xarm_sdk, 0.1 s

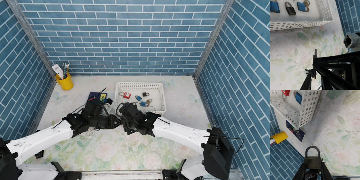R 245 -5 163, 47 42 -77, -74 -28 -61, 29. L 234 19 170, 28 -71 -64, -29 -70 65, 18. Camera -130 -51 868, 64 -2 -77, -1 -100 1
right.set_servo_cartesian([244.6, -5.1, 162.6, -141.8, 10.6, -61.3])
right.set_gripper_position(267)
left.set_servo_cartesian([233.9, 18.9, 169.7, 134.6, -23.7, -0.3])
left.set_gripper_position(170)

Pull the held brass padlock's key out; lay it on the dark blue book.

right.set_servo_cartesian([244.3, -3.7, 162.9, -141.7, 10.9, -61.1])
right.set_gripper_position(0)
left.set_servo_cartesian([236.3, 16.0, 166.9, 134.8, -23.4, 0.3])
left.set_gripper_position(181)
